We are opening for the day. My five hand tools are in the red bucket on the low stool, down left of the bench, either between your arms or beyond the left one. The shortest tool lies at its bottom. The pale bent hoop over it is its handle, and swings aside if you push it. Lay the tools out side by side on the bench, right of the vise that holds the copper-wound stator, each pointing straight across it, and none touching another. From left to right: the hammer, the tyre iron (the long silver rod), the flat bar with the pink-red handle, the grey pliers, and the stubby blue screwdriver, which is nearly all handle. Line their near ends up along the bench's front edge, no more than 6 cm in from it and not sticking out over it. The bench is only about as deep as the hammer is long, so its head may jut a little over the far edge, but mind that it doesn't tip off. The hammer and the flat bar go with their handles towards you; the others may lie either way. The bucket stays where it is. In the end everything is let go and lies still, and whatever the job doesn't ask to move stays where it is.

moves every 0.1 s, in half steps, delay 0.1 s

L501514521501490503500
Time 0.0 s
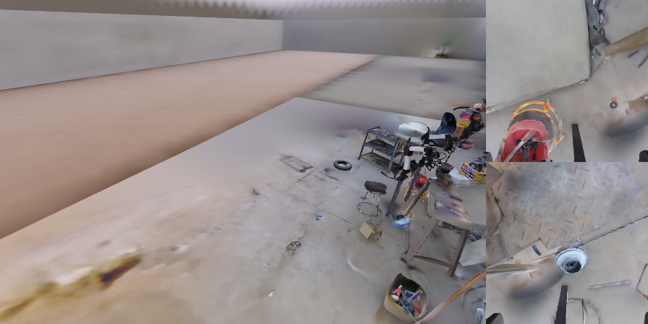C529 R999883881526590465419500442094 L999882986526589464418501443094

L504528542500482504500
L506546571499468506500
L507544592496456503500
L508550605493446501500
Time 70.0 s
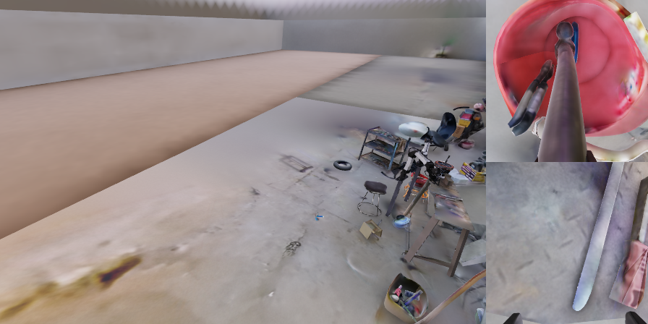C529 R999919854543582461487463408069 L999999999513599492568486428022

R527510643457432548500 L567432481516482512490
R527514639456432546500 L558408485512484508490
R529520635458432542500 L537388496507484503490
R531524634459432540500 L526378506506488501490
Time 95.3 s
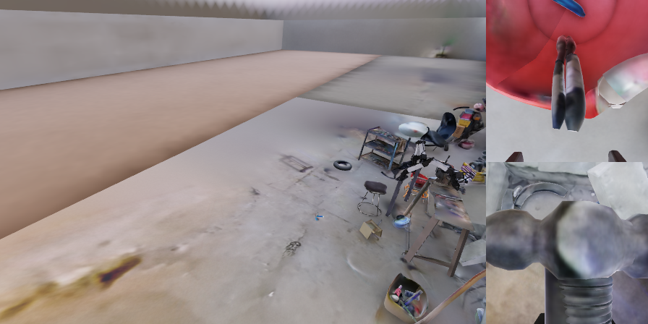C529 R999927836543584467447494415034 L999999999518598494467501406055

hold
R495502502
R496502503
R496516503 L502512496502506501500
R499532502 L507524494506516501500
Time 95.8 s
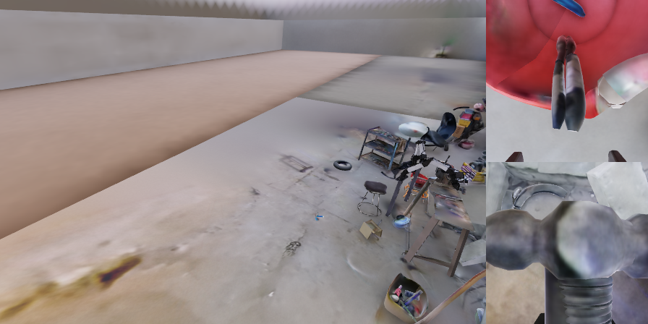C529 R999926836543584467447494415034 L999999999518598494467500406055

R499552502 L510540494506518501500
R501570503 L511546505511516501500
R501576503 L514546522512508497500
R504570500 L515544529514504498500
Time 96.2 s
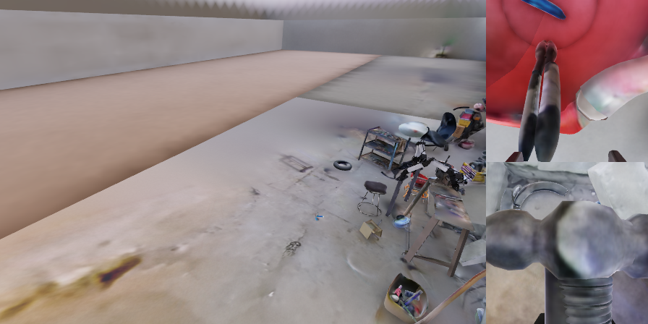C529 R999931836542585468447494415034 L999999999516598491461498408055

R509558495 L516554523510504498500
R500500500500500500490 L500500500500500500500
R500500500 L500500500500500500500
R499494502 L496490494
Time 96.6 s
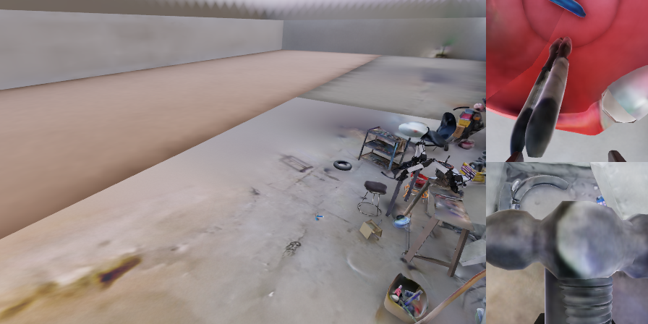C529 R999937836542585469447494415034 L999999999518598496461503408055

L499490502
L499490502
L499490502
L499492502
L499490502
L499490502
L500492504
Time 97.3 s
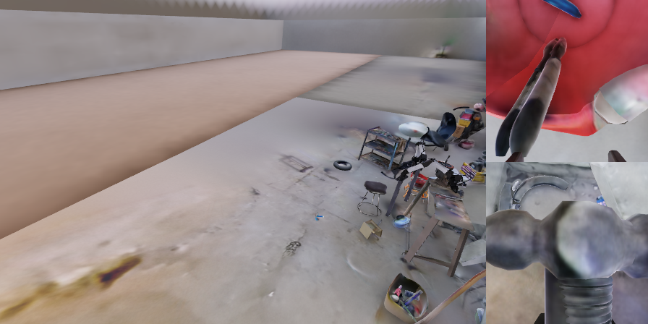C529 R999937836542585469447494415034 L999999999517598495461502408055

L500492504
L501492507
L501494507
L500496504
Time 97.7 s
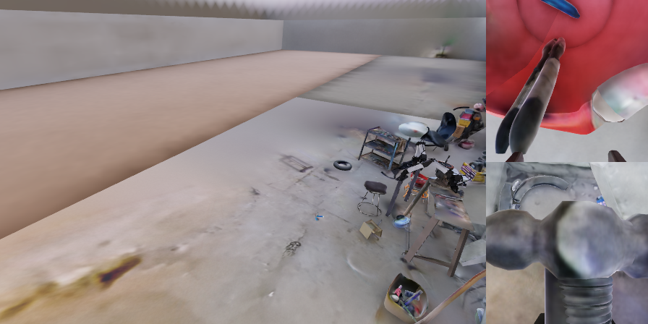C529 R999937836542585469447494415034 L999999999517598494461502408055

hold
hold
hold
R500506500 L500488504497498501510
R503514499 L500478509495494502510
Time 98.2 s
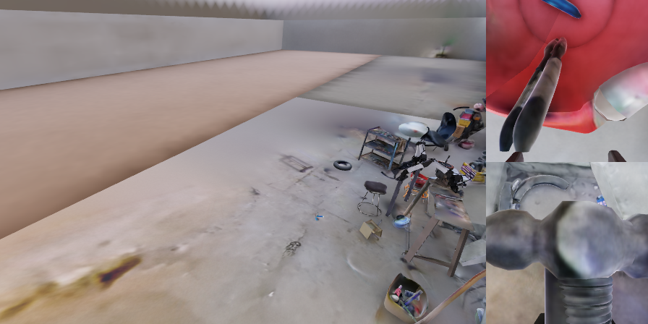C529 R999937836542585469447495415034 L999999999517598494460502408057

R503522499498500499490 L507474523488486503505
R504528500 L510478529480478504500
R504528500 L508490521482478505500
R504530500 L508498520480476504500
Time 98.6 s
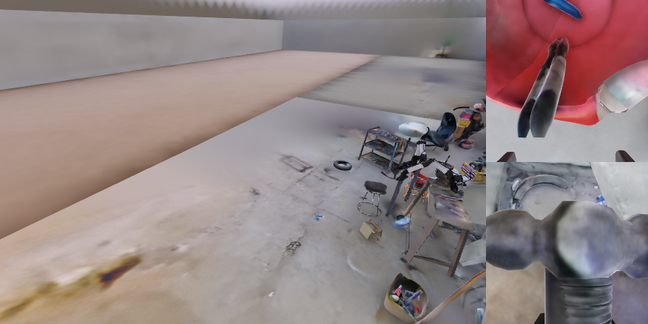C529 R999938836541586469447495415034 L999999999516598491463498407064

R506526496495500497490 L507504508478476505500
R508528497 L510508511478476505500
R508524497 L510508507483478503500
R508518497 L506514492481482502500
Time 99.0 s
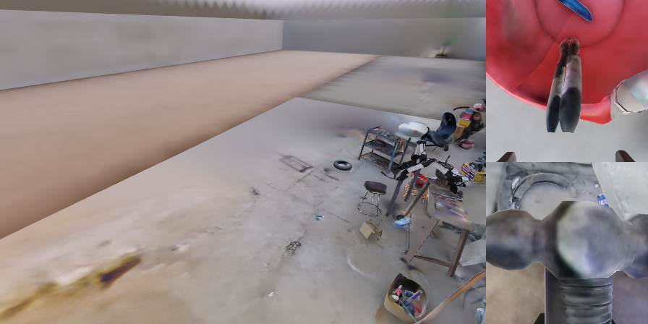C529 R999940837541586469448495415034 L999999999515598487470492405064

R510516494495500497490 L503520484481484502500
R509518495495502497490 L507526490481484502500
R508520497 L508528488484484501500
R507524499 L505526480484486501500
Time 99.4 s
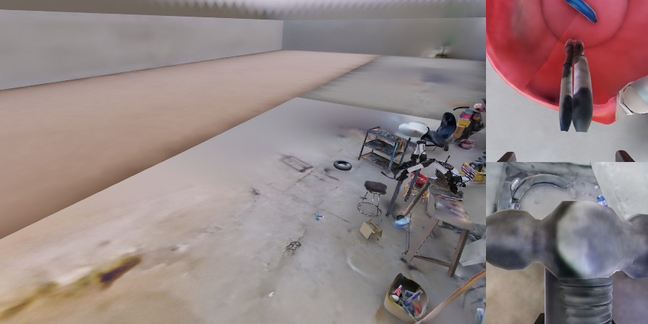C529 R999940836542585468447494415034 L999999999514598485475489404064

R507524499 L501522474485488499500
R508522497 L502522477487490500500
R508520497 L503522479487492498500
R508520497 L504520482490492498500
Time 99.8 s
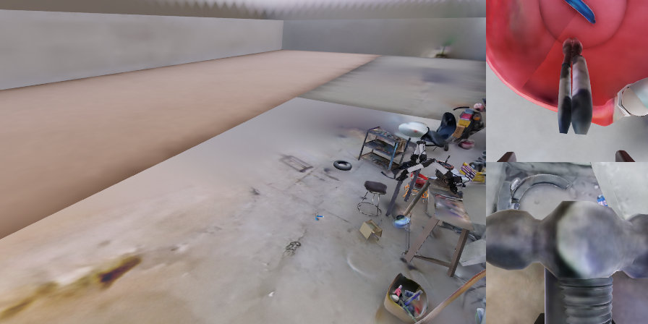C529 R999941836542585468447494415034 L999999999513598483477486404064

R507520499 L501516483492494498500
R507520499 L503508488495496497500
R505518498 L504504495
R504514497 L502502501
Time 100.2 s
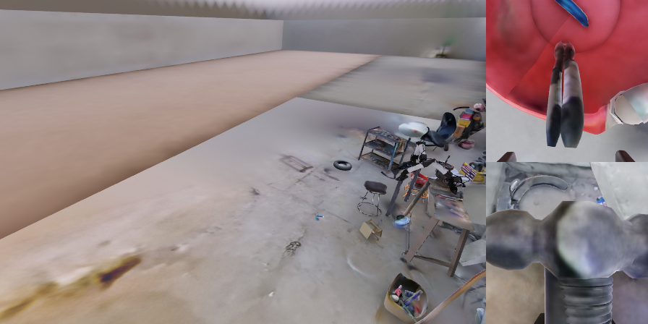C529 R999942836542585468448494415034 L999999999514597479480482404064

R502512496
R499510497
R498510499
R497510501
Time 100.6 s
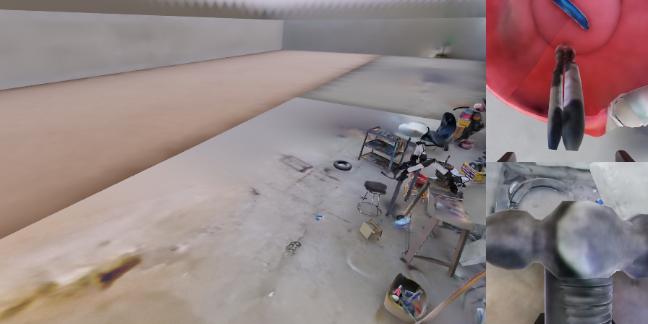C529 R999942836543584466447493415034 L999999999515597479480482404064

R497510501
R497508501
R496508503
R496508503
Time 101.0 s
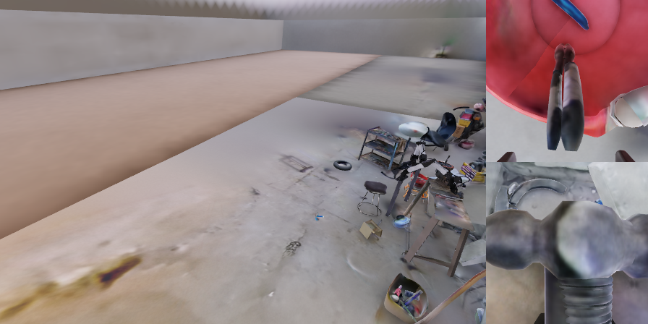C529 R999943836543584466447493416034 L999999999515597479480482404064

R496508503
R496508503
R496506503
R496506503
R496506503
R496506503
R496506503502500501527 L505514498
R496506503502500501527 L510528498501502503500
R491506509505500503524 L511540496
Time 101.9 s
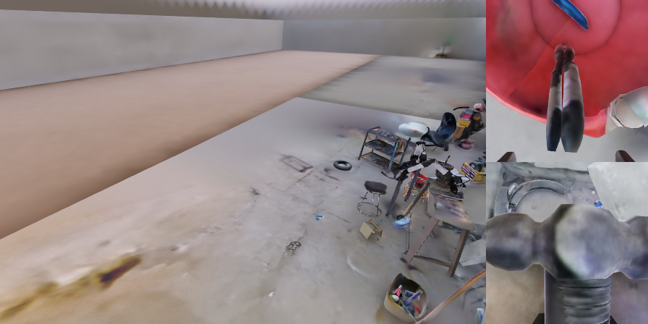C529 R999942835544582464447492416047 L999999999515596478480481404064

R473518529516500512500 L512544497
R469504536516500512500 L512540503
R467486537515500511500 L512536512509496500500
R464450538510500507500 L511528519510496498500
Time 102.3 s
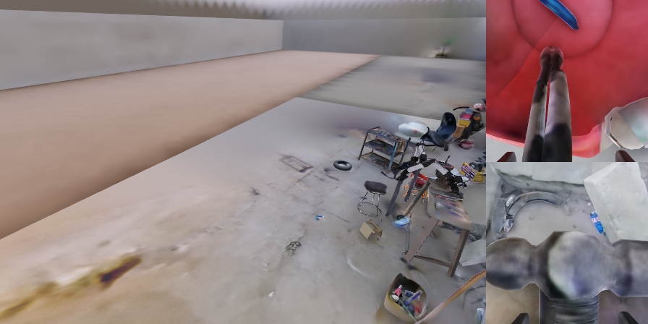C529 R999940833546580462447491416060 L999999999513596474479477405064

R461416537505500504500 L512524521510496498500
R441388558502502505500 L510516520510498498492
R422380580503504508500 L511510519510498498492
R394402616508506520500 L509504518510498498484
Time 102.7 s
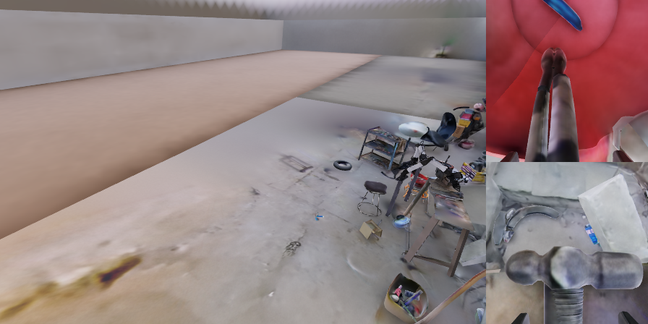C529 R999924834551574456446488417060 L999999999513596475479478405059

R379430639513506528500 L509502518510498498488
R370466658517508535500 L508502515507498499460
R368490670520508538500 L507502514507498499460
R364508675521508541500 L506502512506498501468
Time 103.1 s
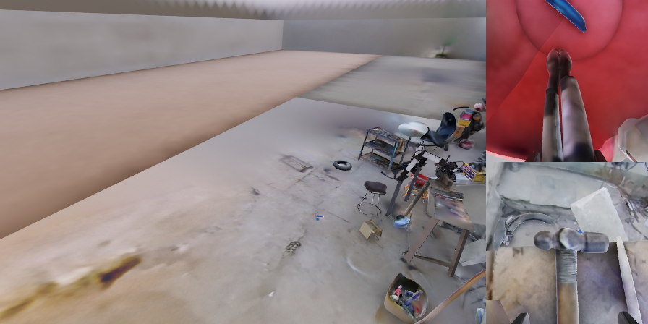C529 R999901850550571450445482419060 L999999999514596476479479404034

R360514673519508540500 L506502512506498501468
R358524674516508541500 L506502512507498499468
R357534676514506540500 L506502512
R361550677512502539500 L507496508505502498490
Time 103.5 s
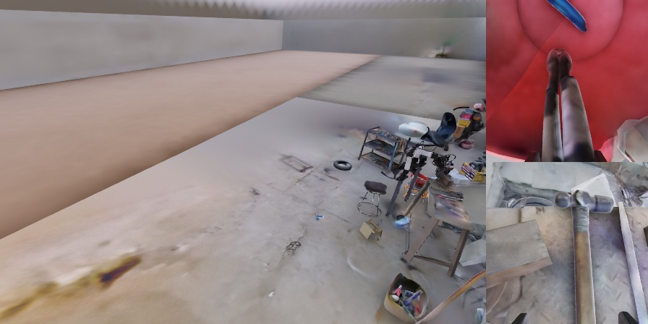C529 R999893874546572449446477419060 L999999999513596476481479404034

R363564676511500538500 L511488505504502497490
R376582673509496537500 L510480507
R385594667505492536500 L512472512504502495490
R408606647502488532500 L513454510504502495490
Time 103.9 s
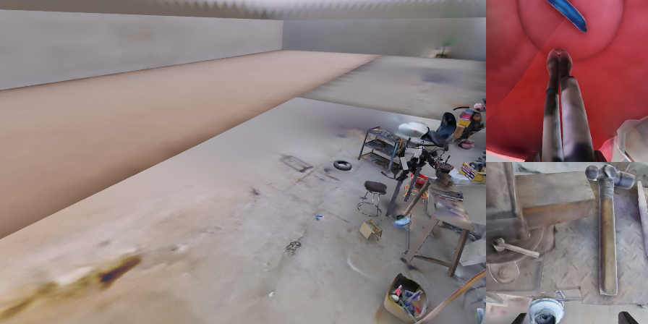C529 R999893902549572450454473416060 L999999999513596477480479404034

R423608625500486529500 L513436510
R445610602496488522500 L517416510
R462608590490490517500 L520406514504498495490
R479610587487490509500 L517426510
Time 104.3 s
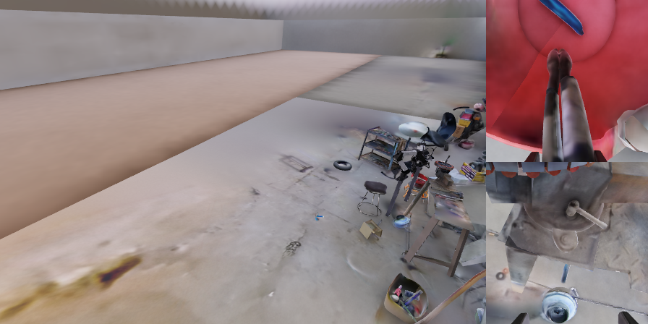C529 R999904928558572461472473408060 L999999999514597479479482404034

R497604585483490499500 L507450499
R512604587484494488500 L501470489491498500490
R522604590484496482500 L497476488491498500490
R523608595484498477500 L499476488491500500490
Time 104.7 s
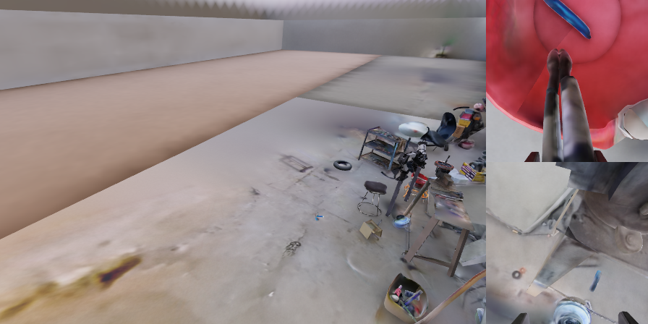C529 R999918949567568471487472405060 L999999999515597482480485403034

R523602595486498473500 L499476488494500499490
R516592592490498469500 L501478494
R514580586495498464500 L503482499
R508570568496500467500 L504490502
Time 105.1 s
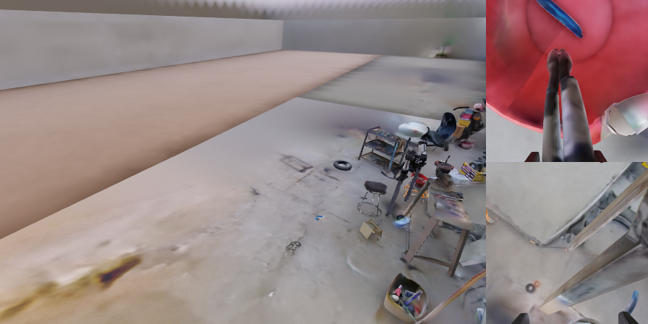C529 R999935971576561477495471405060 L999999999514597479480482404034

R504562553496502471500
R499548530494504475500
R495540515492504480500
R492526489486506487500
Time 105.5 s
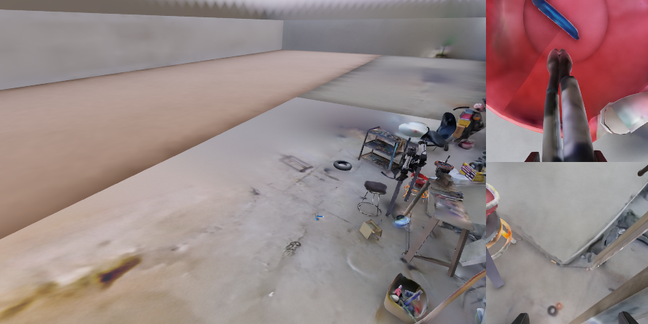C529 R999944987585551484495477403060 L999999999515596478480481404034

R491518472483508494500
R488516459479508499500
R487520454475508501500
R485522453472506502500
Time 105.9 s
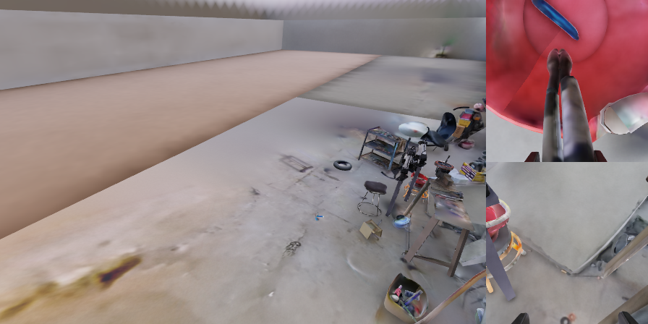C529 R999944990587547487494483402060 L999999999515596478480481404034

R483524452471506504500
R482524454472506507500
R483522461477504507500
R486518469479502508500
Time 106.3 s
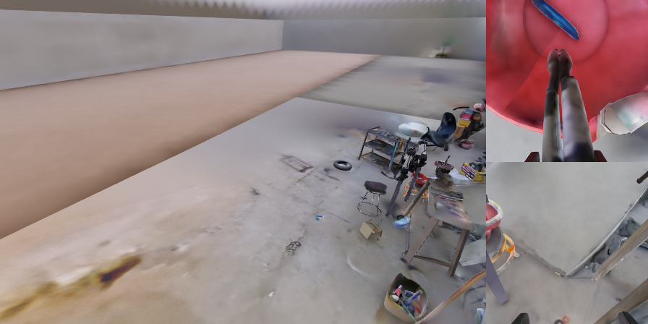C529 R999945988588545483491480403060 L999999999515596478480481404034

R487514476483500508500
R490510484488500507500
R494506490491500505500
R497504496
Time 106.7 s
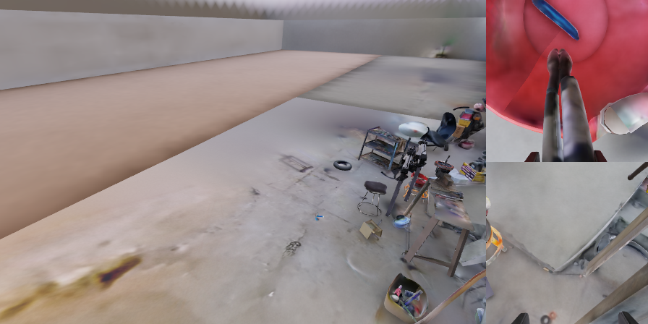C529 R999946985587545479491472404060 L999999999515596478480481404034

hold
hold
R503498504
R503496504
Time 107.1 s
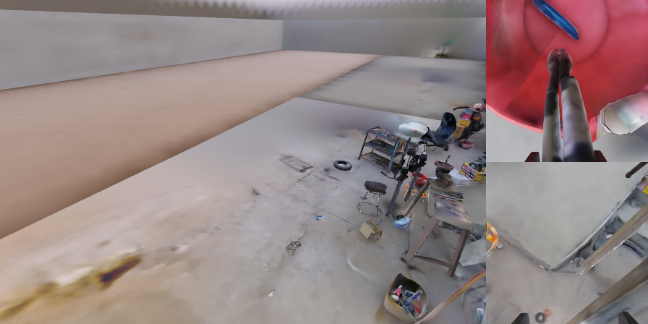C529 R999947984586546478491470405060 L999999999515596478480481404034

R503496504
R503498504
R502498505
R503498504
R503498504
R502498505 L504480500
R503498504 L505458498
R503498504 L511430490
R503496504 L516414472
R503496504 L520396454491498505490
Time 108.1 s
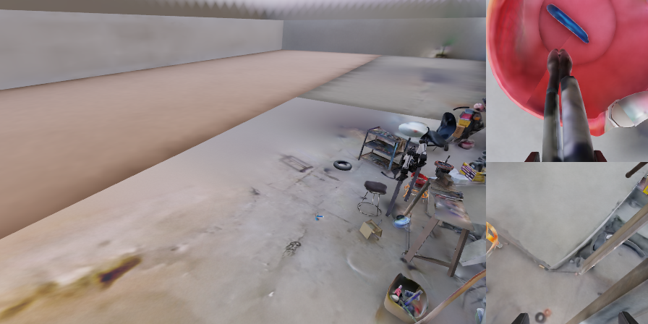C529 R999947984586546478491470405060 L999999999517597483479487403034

R503498504 L519386445489496510490
R503498504 L516372433488494516490
R501498503 L514364425488494521490
L509370398485494526490
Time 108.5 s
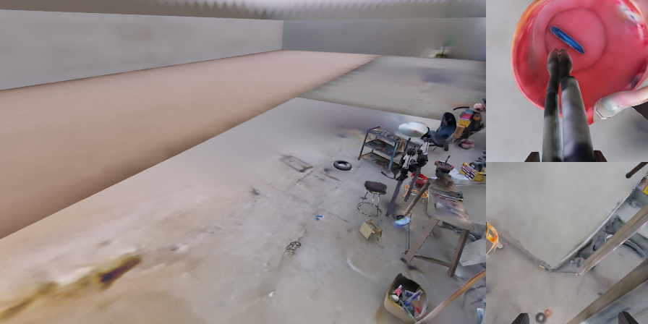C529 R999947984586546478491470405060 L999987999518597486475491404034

L502382379481496531490
L495398356477498534490
L490408349476498537490
L485424340478498538490
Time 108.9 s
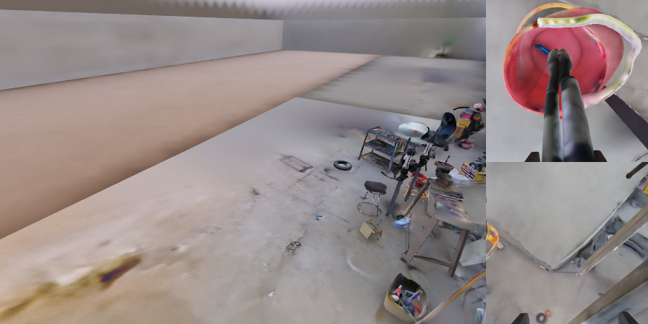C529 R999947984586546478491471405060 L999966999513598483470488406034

L486434338478498538490
L478450337479498539490
L473460337481498540490
L455470339483498545490
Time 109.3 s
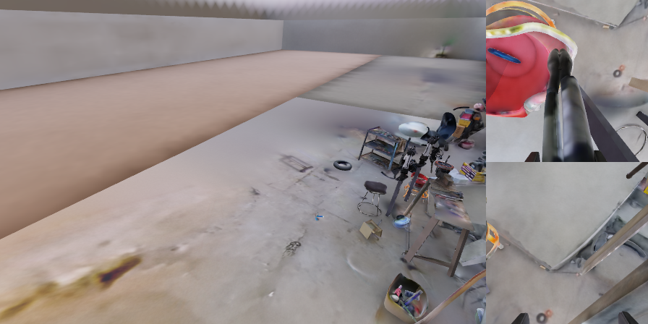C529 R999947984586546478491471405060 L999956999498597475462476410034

L437476344485498550490
L409482355489496557490
L389484365492496563490
L368488378499494568490
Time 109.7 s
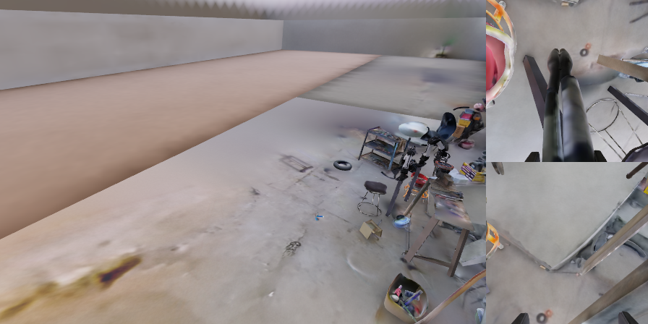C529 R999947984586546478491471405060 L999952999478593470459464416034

L348490386502494574490
L333490399509494579490
L327488407513492584490
L324486419520490585490
